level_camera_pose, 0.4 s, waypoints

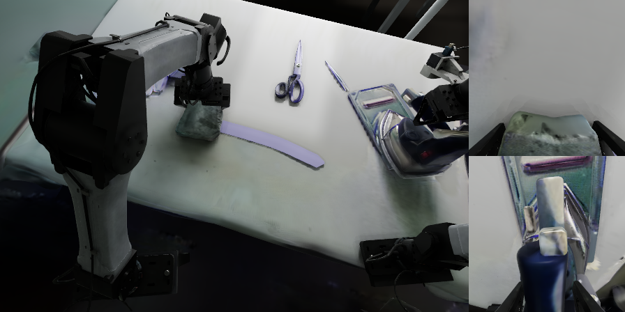R 459 437 266, -1 100 1, 99 1 15, 52. L -62 547 365, 0 100 9, 100 0 -2, 94. Camera 564, 3 93 36, 100 -4 0
R615609316499600501599501515052 L484637341500600509600500498094

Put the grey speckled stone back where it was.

R614603319498600509599501516052 L484632341500600509600500498053
